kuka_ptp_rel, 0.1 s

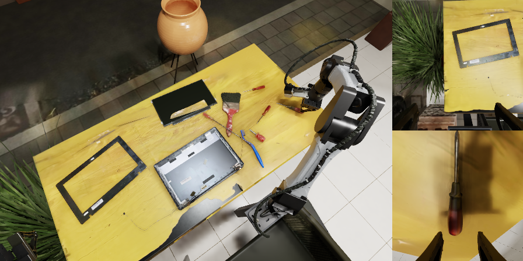R joints -57 128 103 -61 0 -91, 241 -662 45, 3 -6 -100, 56 -83 6, 44. L joints 13 78 98 -83 5 12, 279 335 314, 46 2 -89, -1 -100 -3, 93. Camera 117 -23 792, 34 -22 -91, -54 -84 0

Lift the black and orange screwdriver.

R: PTP_REL {A1 -0.20, A2 0.87, A3 0.26, A4 -0.04, A5 0.30, A6 0.78}
R: GRIP(43.3)
